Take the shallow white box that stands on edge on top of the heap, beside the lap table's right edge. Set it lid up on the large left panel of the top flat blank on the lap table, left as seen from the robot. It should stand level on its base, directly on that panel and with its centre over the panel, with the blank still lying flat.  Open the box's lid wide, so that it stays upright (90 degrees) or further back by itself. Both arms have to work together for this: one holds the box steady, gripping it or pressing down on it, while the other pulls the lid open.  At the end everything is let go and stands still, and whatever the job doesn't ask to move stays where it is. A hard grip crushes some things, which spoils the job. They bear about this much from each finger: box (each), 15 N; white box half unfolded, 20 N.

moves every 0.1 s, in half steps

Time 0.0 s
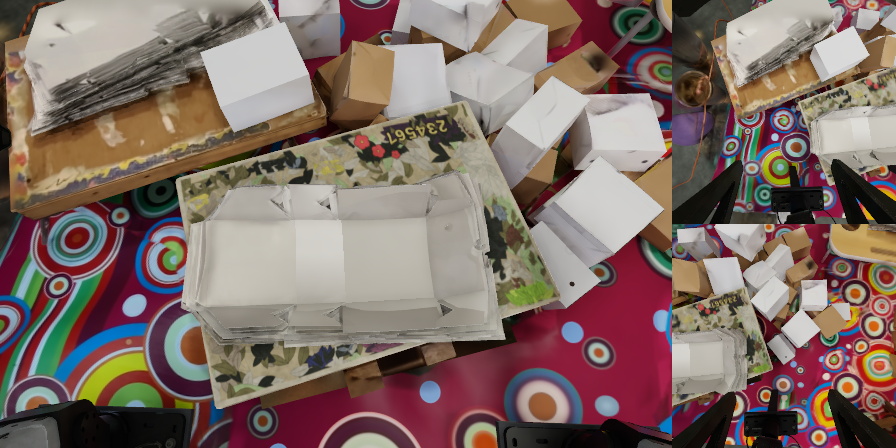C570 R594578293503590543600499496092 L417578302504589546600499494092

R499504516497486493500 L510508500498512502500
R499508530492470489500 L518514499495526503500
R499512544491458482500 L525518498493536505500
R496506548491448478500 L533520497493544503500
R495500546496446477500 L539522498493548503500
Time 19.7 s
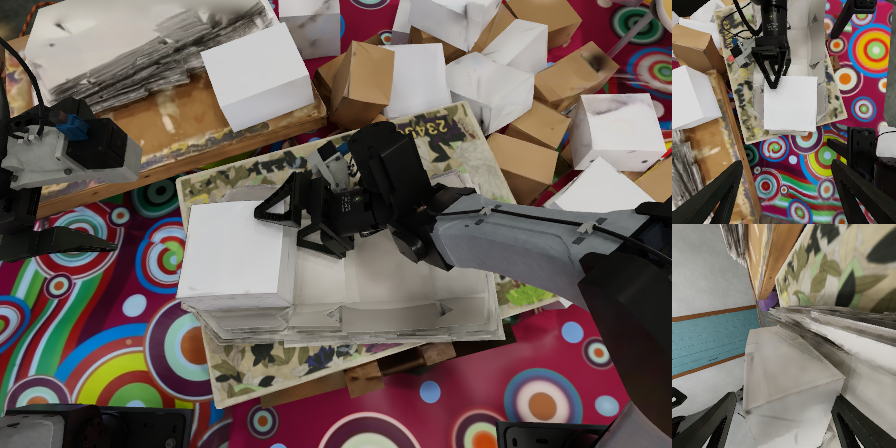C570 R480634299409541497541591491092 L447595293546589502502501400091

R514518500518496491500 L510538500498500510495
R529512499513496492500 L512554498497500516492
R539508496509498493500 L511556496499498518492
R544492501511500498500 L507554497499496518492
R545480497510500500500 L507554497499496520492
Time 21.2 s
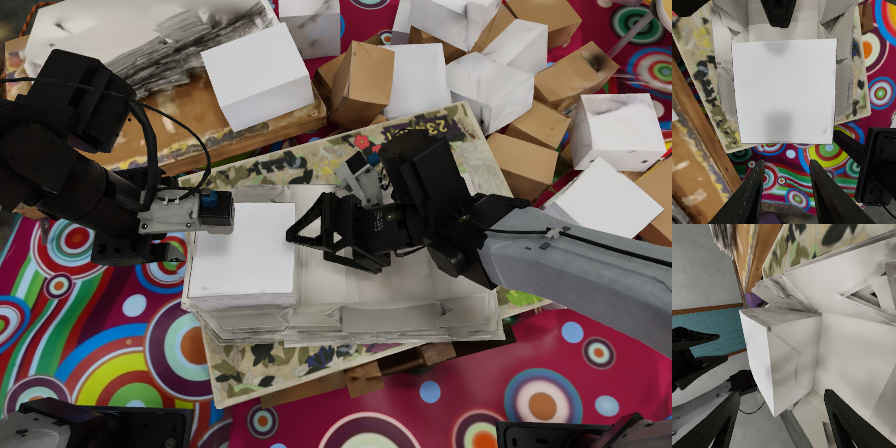C570 R491632292414551497552586495083 L453621291524597499500499400046

R495474495510498502492 L499526504499498508492
R496478497508498501492 L501528504499498508492
R498488498504500501492 L499524504497498508492
R498494500502500500492 L499516504497498506492
R498498500500500500492 L497512504499498504492
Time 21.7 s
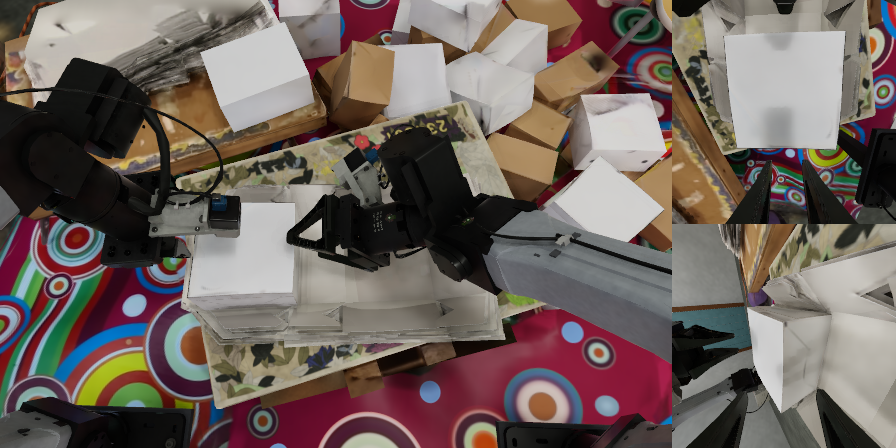C570 R491629291414551498551586498068 L454623291521598499501498400031

R498496500500500500492 L499510504499500504492
R498496500500500500492 L499510504499500504492
R498496502500500500492 L499508504499500504492
R498494502500500502492 L499506504500500502492
R498494502502500502492 L499504504500500502492
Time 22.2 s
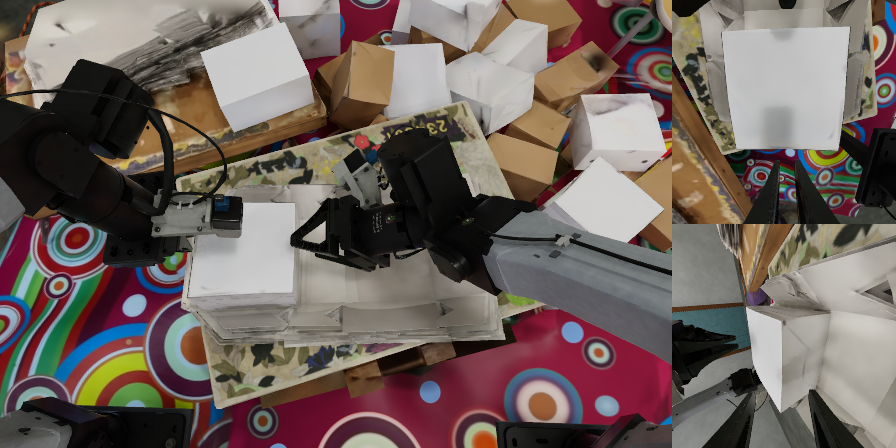C570 R491629291414552498552586498052 L454624291520598498501498400015

R498494502502500502492 L500502502500500500493
R498494502500500502492 L500502500500500500494
R498496502500500502492 L500500500500500500495
R498496502500500500492 L500500500500500500495
R498496502500500500492
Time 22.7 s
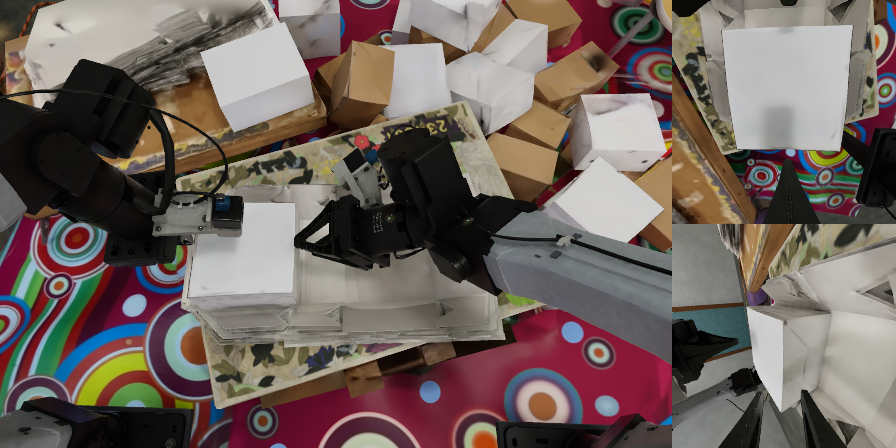C570 R491629291414551498551586498037 L453624292519598498501498400000

R498496502500500502492
R498496502500500502492
R498496502500500500492
R498498502500500500492
R498498502500500500492
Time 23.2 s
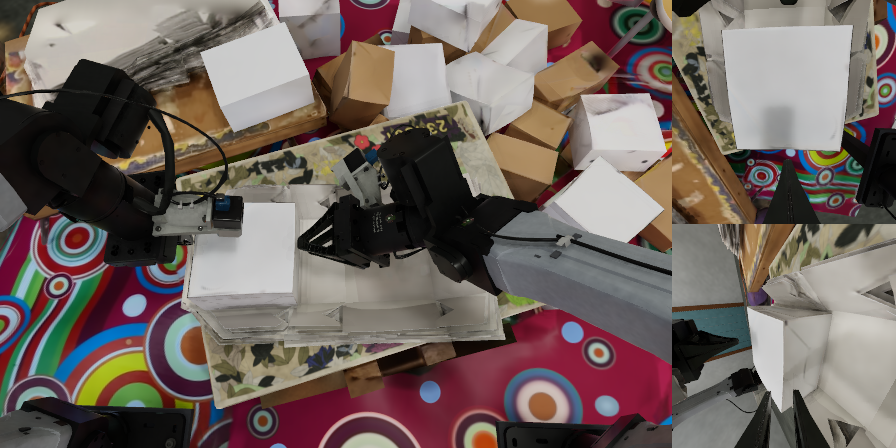C570 R491629291414551498551586498023 L453624292519598498501498400000

R498498502
R498498502
R498498502
hold
hold
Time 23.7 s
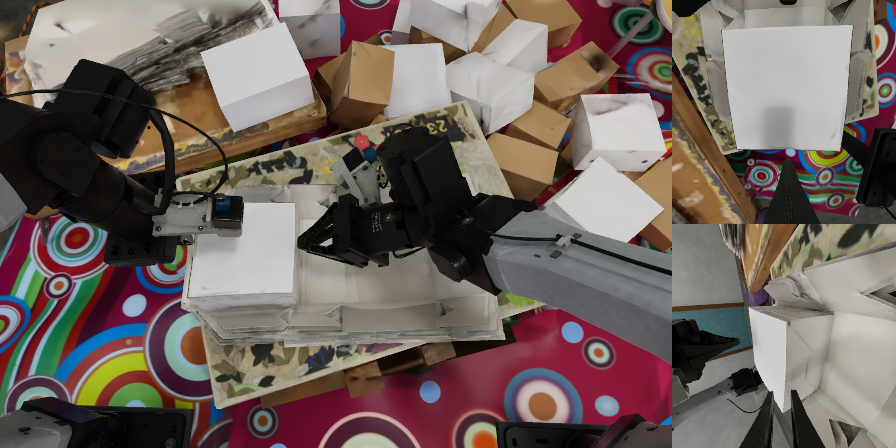C570 R490628291414551498551586499019 L453624292519598498501498400000

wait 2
R496500501 L500506500499500504500
R494500501 L498514500499500506500
R490502500500498500500 L498520500500500510500
R492506501 L496522499500500512500
R492508501 L496520499500498514500
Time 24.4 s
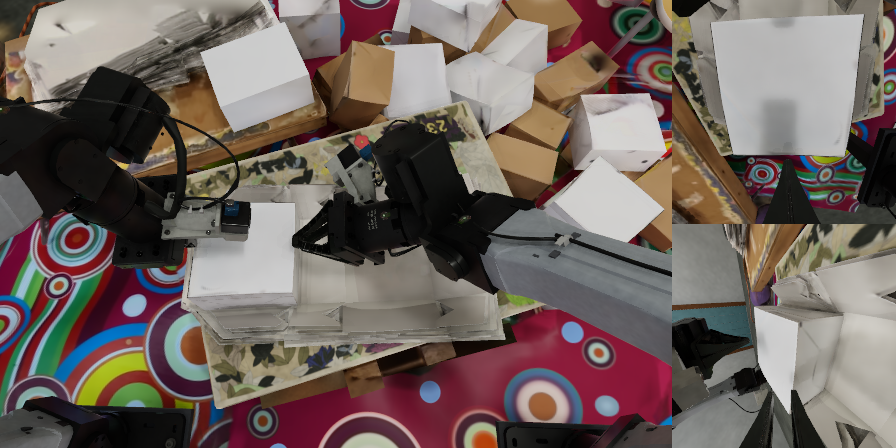C570 R488626291413550498550587500019 L454627291515599498500498400000

R490512500498498498500 L494520501500498514500
R490516500 L494520501500498510500
R489520502496498497500 L494520501501498508500
R493528503495498495500 L496518501
R494532501495498495500 L498516500
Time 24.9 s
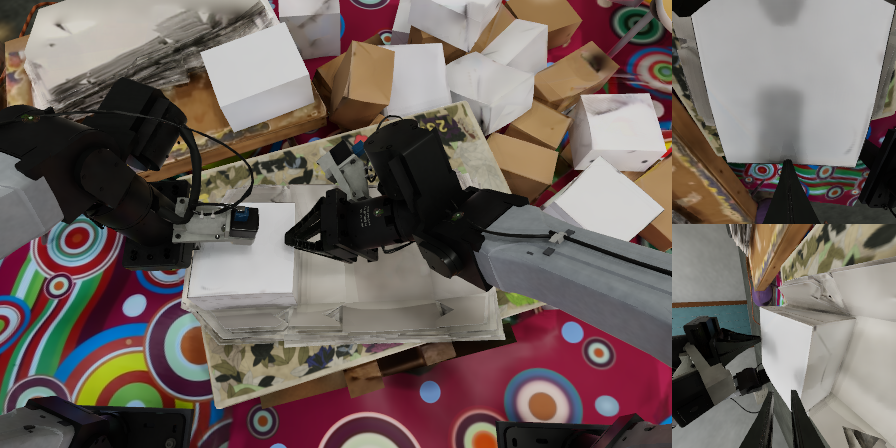C570 R486625291413549497549587502019 L454631292510599499501499400000

R496534499495498495500 L498516500
R498536498497498495500 L498516498
R498538500 L498514498
R500540500 L498512498
R500542498 L498510498
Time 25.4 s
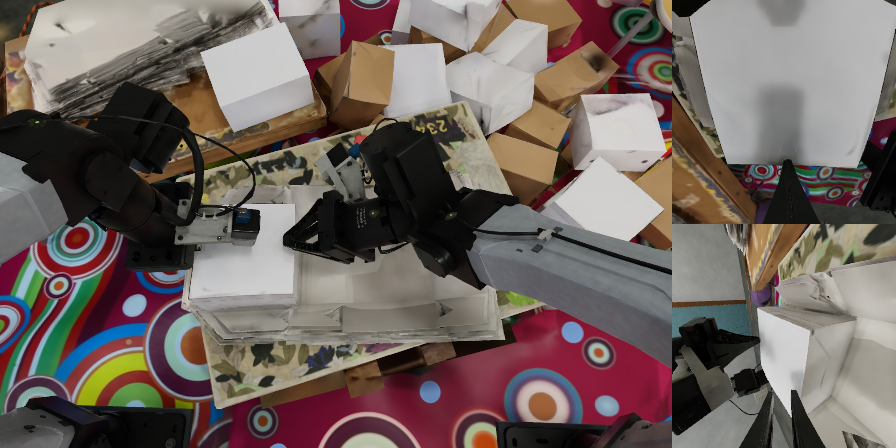C570 R486627292413550497550587502019 L453632292510600499502499400000

R503546496 L498510498
R505548495495498495500 L498510498
R505552493495500495500 L498508498
R508550491495500495500 L498508498
R510546489493500495500 L498508498
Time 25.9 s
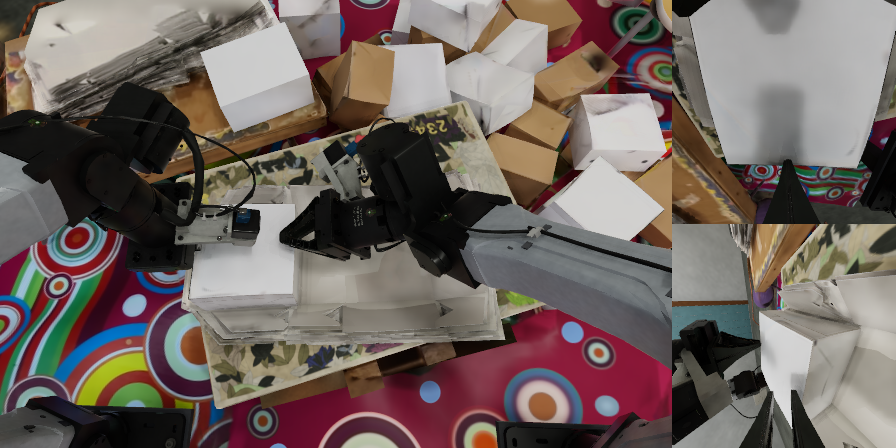C570 R484628293412548498548588504019 L453632292510600499502499400000

R512550486491500492500 L498508498
R512548486491500492500 L498508498
R512548486491500492500 L498508498
R512548486491500492500 L498508498
R512544488491500492500 L498508498
R510542487491500490500 L498508498
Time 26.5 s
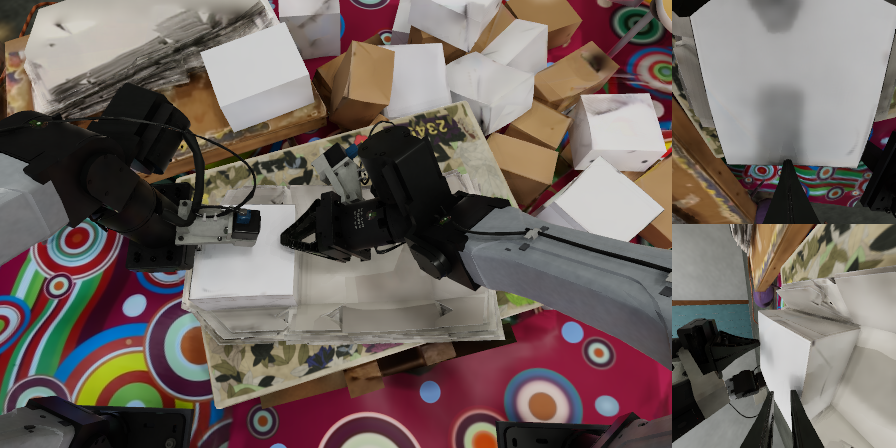C570 R484629293412547498547588504018 L454632292510600499501499400000

R510540489491500490500 L498506500
R512538490491500490500 L498506500
R512538490491500490500 L498506500
R510538491491500490500 L498506500
R510534491491500490500 L494508499
R510532491493500491500 L492508499
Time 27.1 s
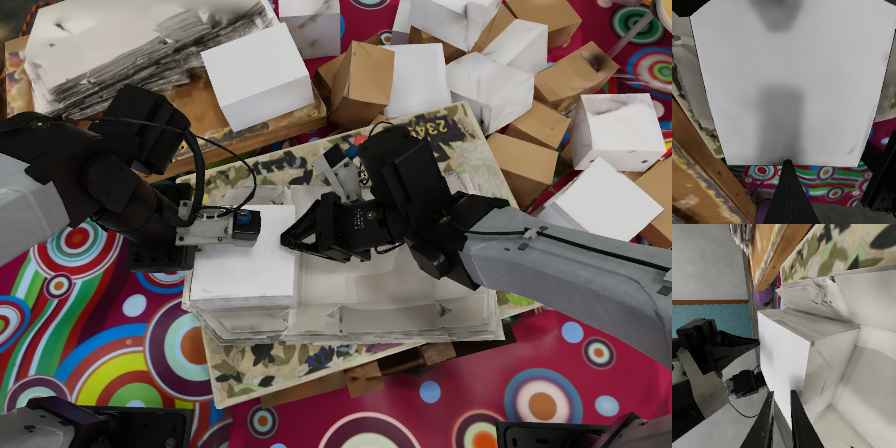C570 R484629292412547497547588504018 L454632292510600499501499400000

R509530493493500493500 L486508500
R509530493493500493500 L480508499
R509530493493500493500 L474510498
R509530493493500491500 L468510497
R509530493493502491500 L464510496
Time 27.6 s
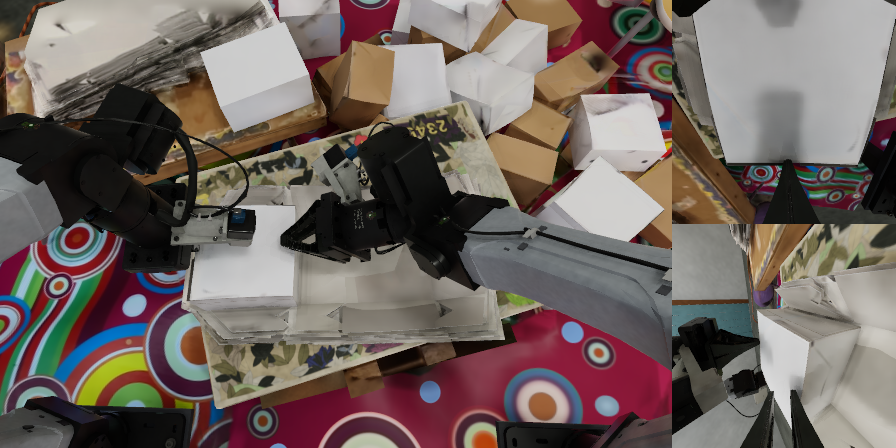C570 R484629292412547497547588504018 L452633292512599499502499400000

R509530493493500493500 L464510496497502506500
R509530493493502493500 L464510496497502506500
R509530493493502493500 L464510496499504506500
R509528493493502493500 L470496497500504502500
R509530493493502491500 L478482496499504496500
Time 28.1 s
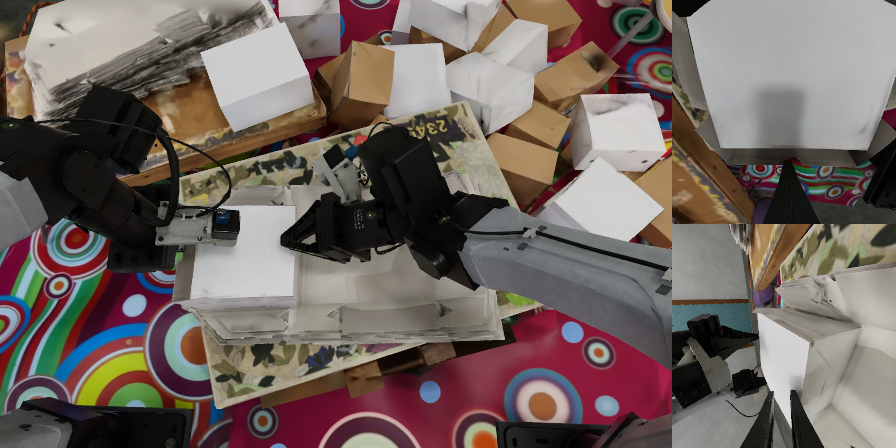C570 R484629292412547496547588504018 L447633292510599499503498400000

R509528493493502491500 L488470496500504490500
R509528493493500493500 L494460499503504484500
R509528493495500493500 L503460507505504485500
R509528493495502493500 L512456512508504473500
R509530493495502491500 L520452515512502463500
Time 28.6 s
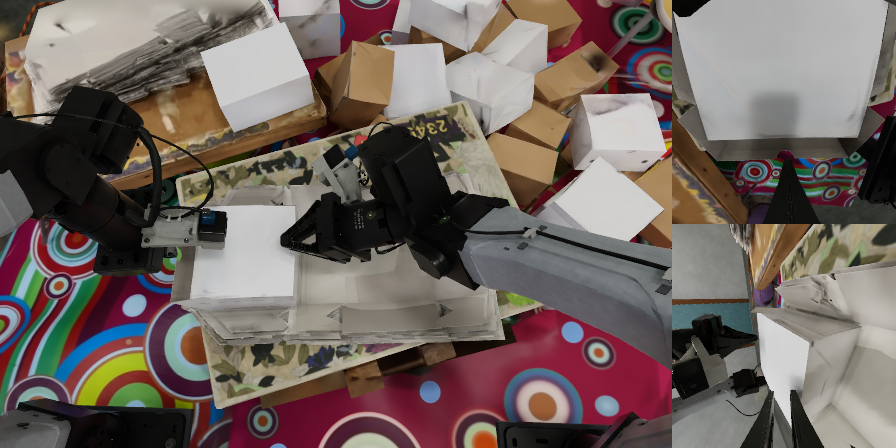C570 R484629292412547496547588504018 L445633290516599494503493400000

R509530493493502491500 L524456516513502460500
R509528493493502491500 L527462510512504461500
R509530493495502491500 L525474508511504469500
R509528493495502493500 L522486504508504477500
R509528493495502491500 L518490501507504481500
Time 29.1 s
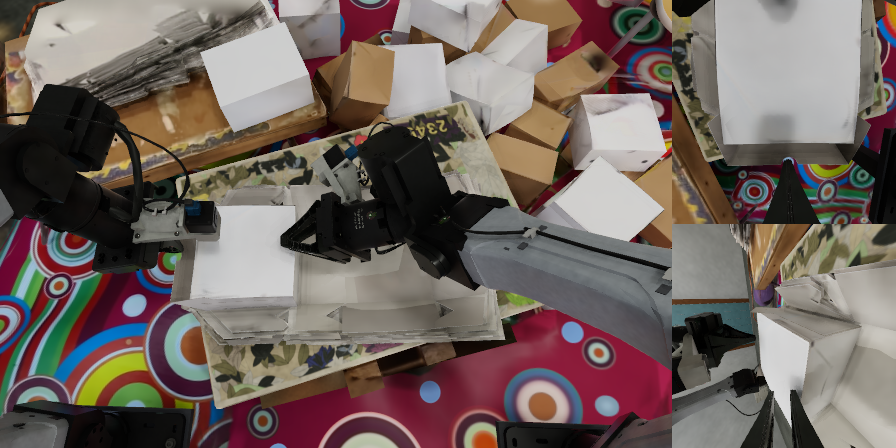C570 R484629292412547496547588504018 L448632291531595496502495400000

R509530493493502491500 L512486502507502485500
R509528493495502491500 L508482501506502489500
R509528493495502491500 L505480505508502491500
R509528493495502491500 L503480505508502491500
R509528493495502491500 L503480505507502493500
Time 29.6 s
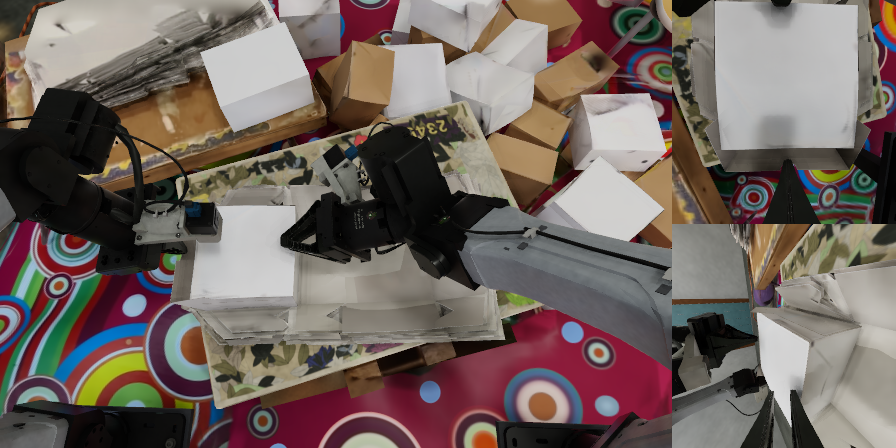C570 R484629292412547496547588504018 L449632291533594496502495400000

R509528493495502491500 L503480505507502493500
R509528493495502491500 L503482505507502493500
R509528493495502491500 L504486503505502495500
R509528493495502491500 L502492502
R509528493495502491500 L502496502
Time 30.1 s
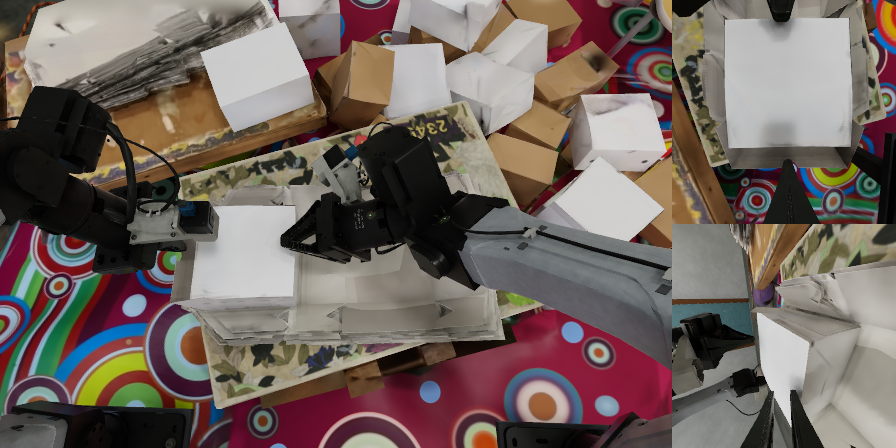C570 R484629292412547496547588503018 L450630291537593498500498400000

R509528493495502491500
R509530493495502491500
R509528493495502491500
R509528493495502491500 L500496502
R509528493495502491500 L499496504
R509528493495502491500 L499498504
R509528493495502491500 L499496504
R509528493495502491500 L499498504
R509530495495502491500 L499498504
R509528495495502491500
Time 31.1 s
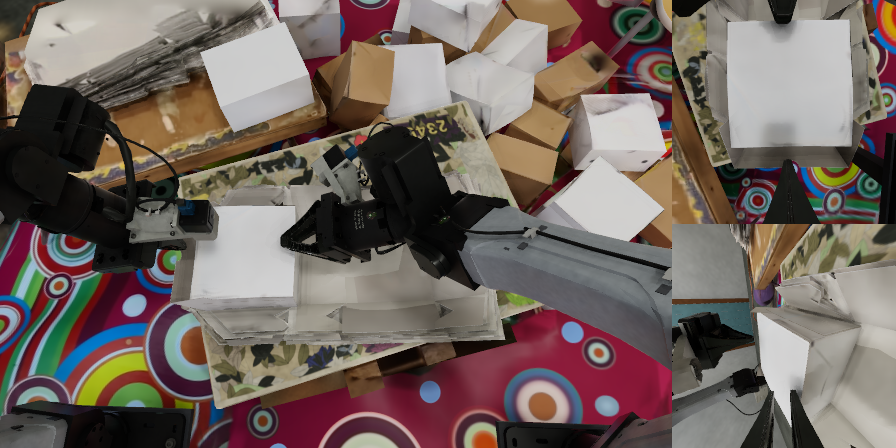C570 R484629292412547496547588503018 L450630292537593498500498400000

R509528495495502491500
R509528495495502491500
R507516495495502491500
R507502495495502491500
R509494495495502493500
R509484495499502494500
R512482498
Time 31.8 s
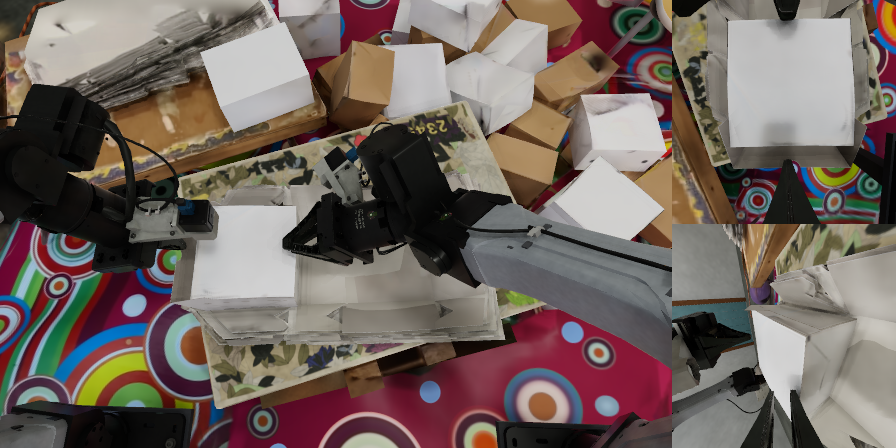C570 R485629291413549494549587500018 L450630292537593499500498400000

R516480503
R511482506
R511486506
R511490506506502501500
R513496506
R517504505
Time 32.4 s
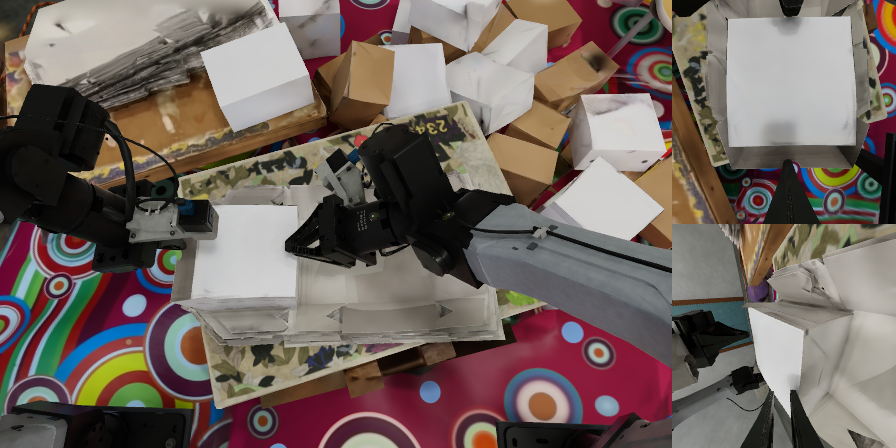C570 R486629290414550493550586500018 L450630292537593499500498400000

R517504505
R515504505
R513502504
R513502504
R513502504
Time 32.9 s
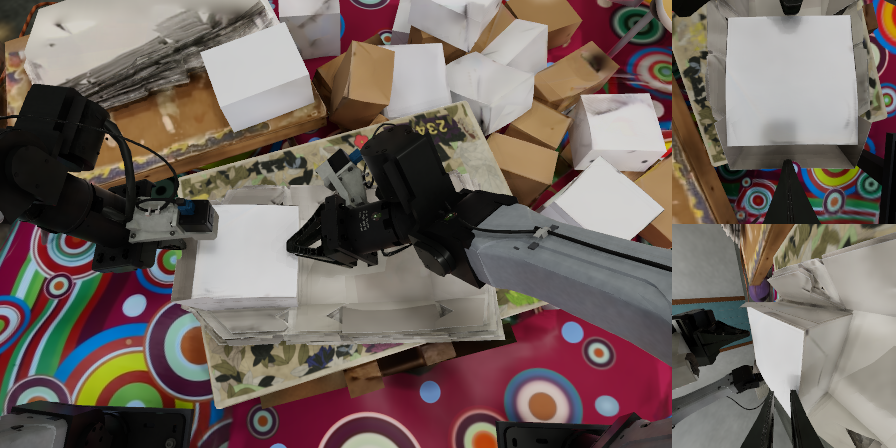C570 R487629290414550493550587500018 L450630292537593499500498400000

R513502504
R510502504
R510502504
R510502504
R507502505
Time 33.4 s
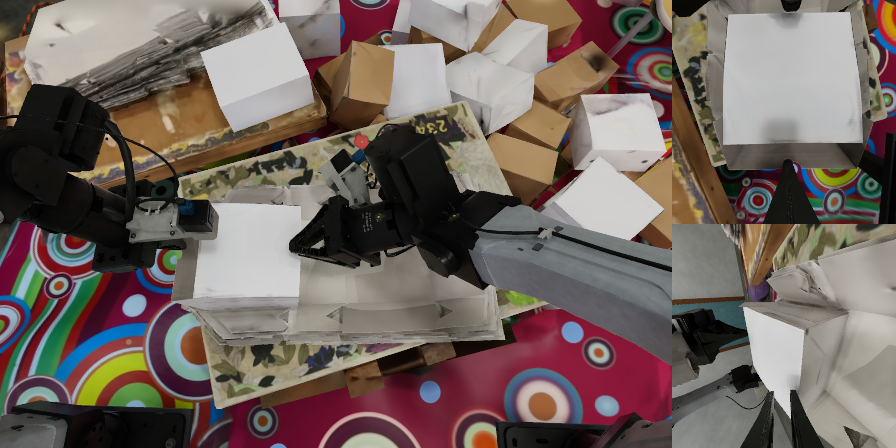C570 R487629290414550493550587500018 L450630292537593499500498400000

R505502505
R503500505
R503500505
R503500505
R499496504
R495488503
R491482505
R487476506
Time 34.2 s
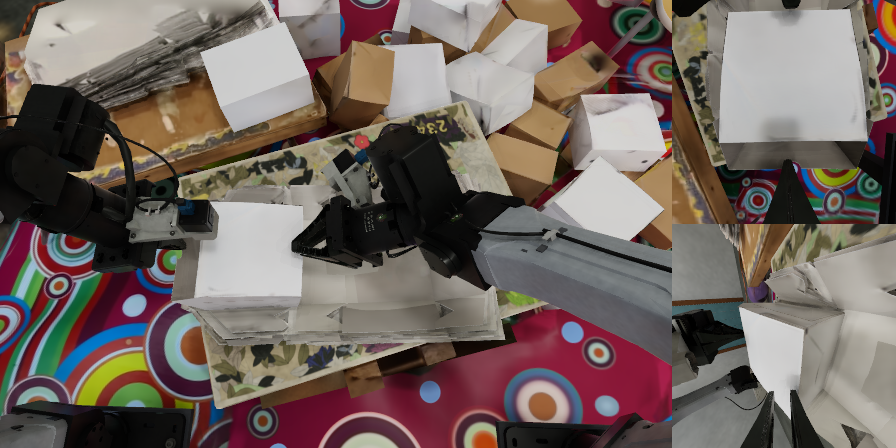C570 R488629290414551494551586500018 L450630292537593499500498400000

R487468506
R489462508
R490456509503500505500
R489450508505498507500
R492450509507496509500
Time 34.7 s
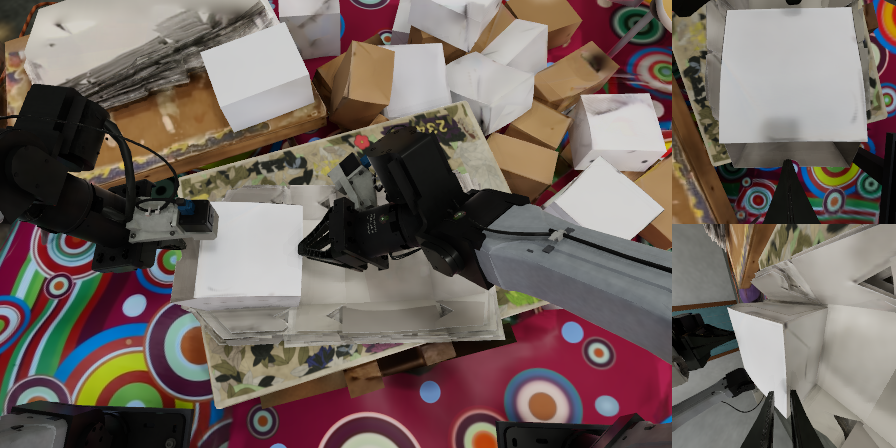C570 R490631289418556494557582496018 L450630292537593499500498400000

R492444511510494514500
R496444512512494516500
R498444510512494516500
R495452505510494516500
R492460501508492515500
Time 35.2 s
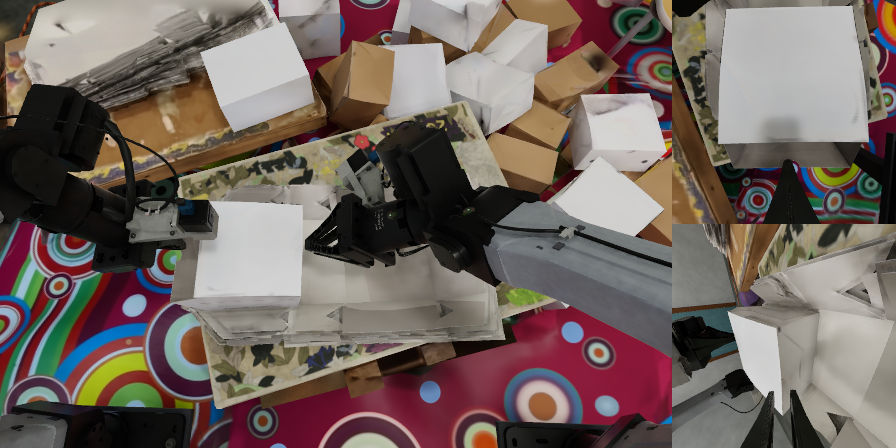C570 R493631291418557496557582496018 L450630292537593499500498400000

R488468498506492515500
R486468502507492517500
R484468501508492515500
R484474499506492515500
R484478499504492515500
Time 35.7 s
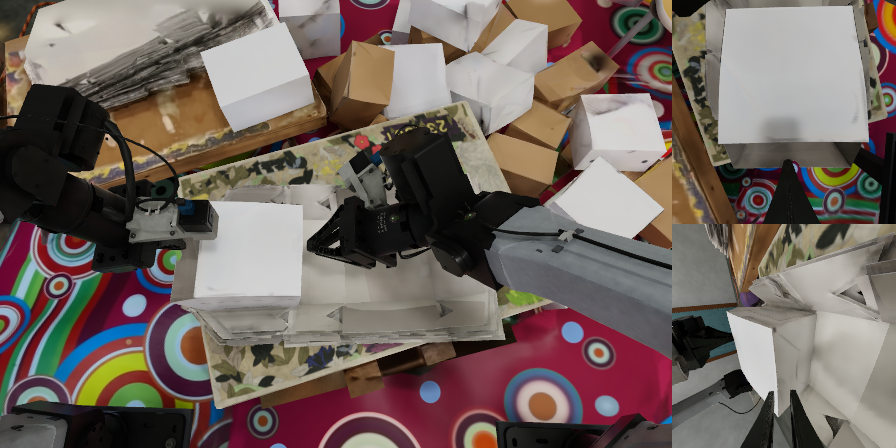C570 R493631291417556497556583497018 L450630292537593499500498400000

R484480499502492512500
R484478499502492512500
R482476499502492512500
R484478499502492512500
R484478499500492512500
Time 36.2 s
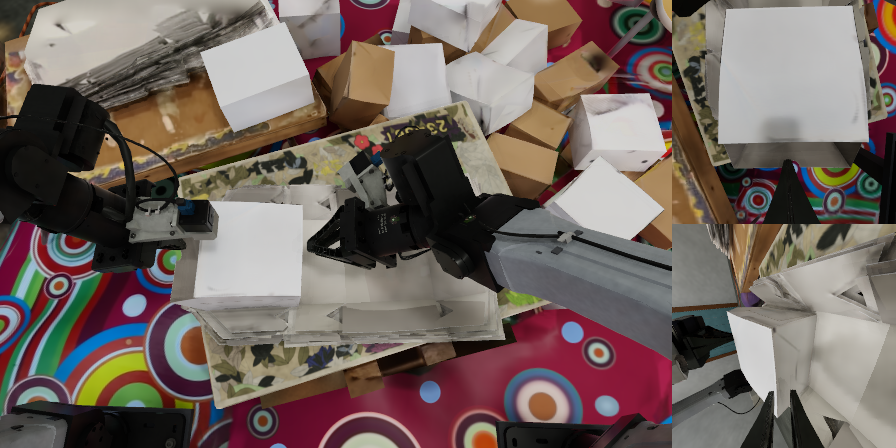C570 R493632291416555498555584498018 L450630292537593499500498400000

R484478499500492512500
R486478500500492510500
R488480502501494508500
R489482504503496507500
R490484509503498505500
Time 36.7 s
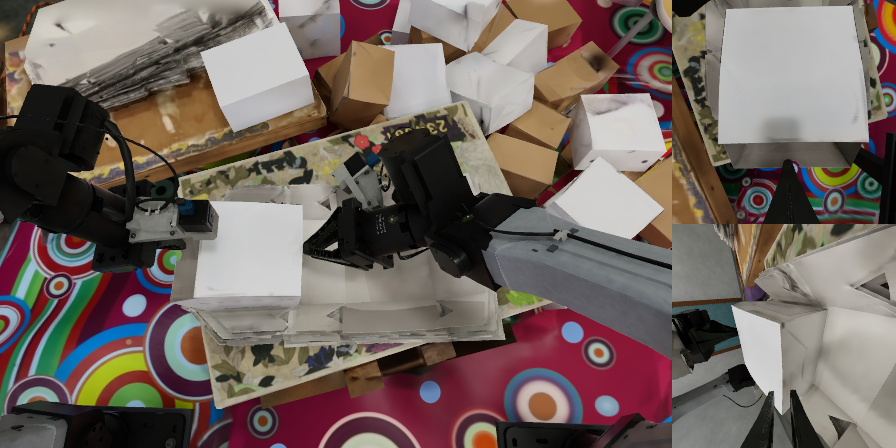C570 R492630290414551494552586499018 L450630292537593499500498400000

R494486509
R497492506
hold
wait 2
R498506498500502498500
R496510497500504498500
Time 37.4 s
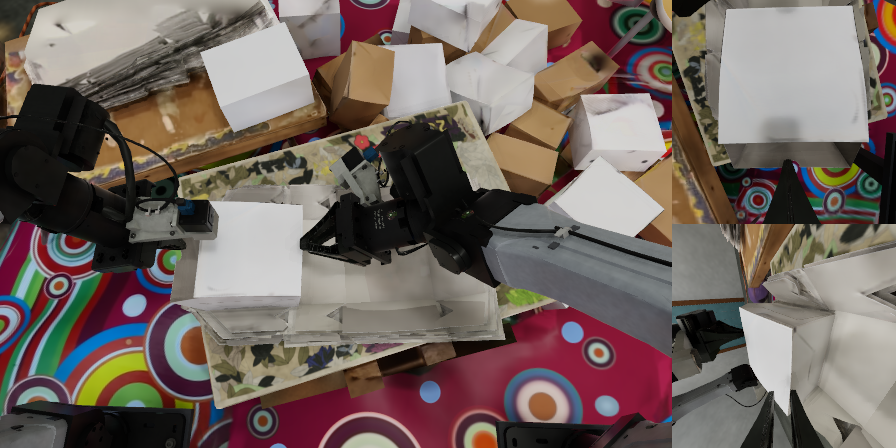C570 R491628291414550495550587501018 L450630292537593499500498400000

R495516495500506498500
R495524491498508498500
R498534486495506495500
R501544480489506492500
R503544482489504490500
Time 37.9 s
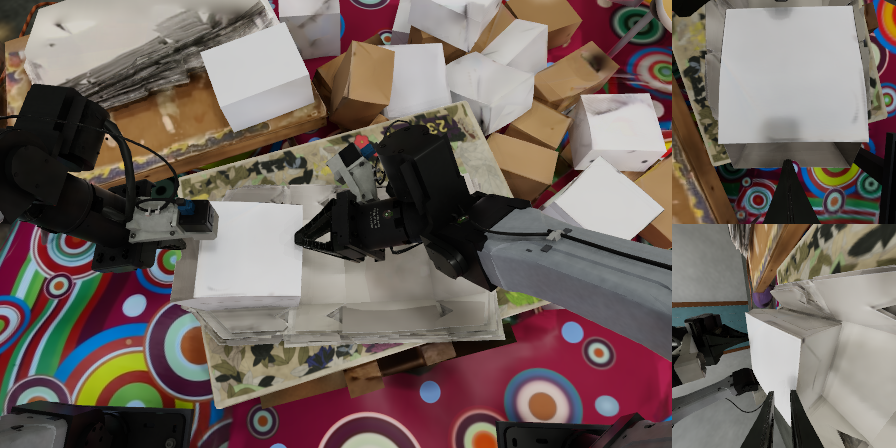C570 R489629293412548498548588502018 L450630292537593499500498400000

R503540482491504492500
R503538482493504493500
R503538482493504493500
R503538482491502492500
R505534483493502493500
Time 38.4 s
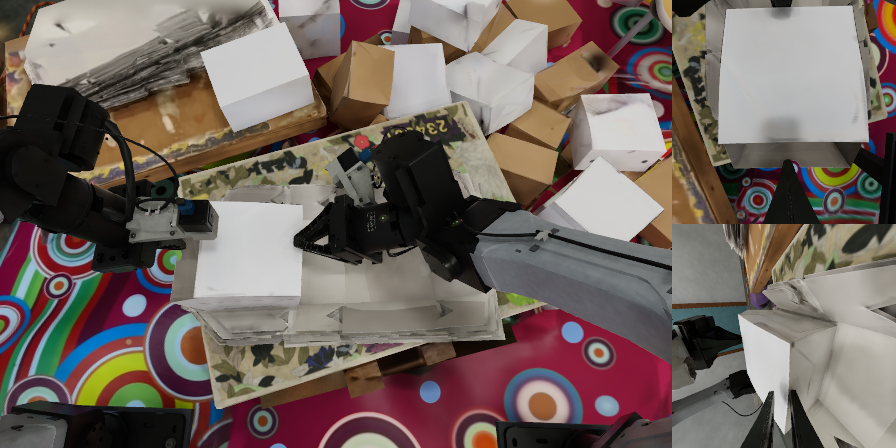C570 R488631293413549498549587502018 L450630292537593499500498400000

R501528482493502493500
R499524484495502495500
R495522483495502495500
R494522485493502495500
R494522485493502495500
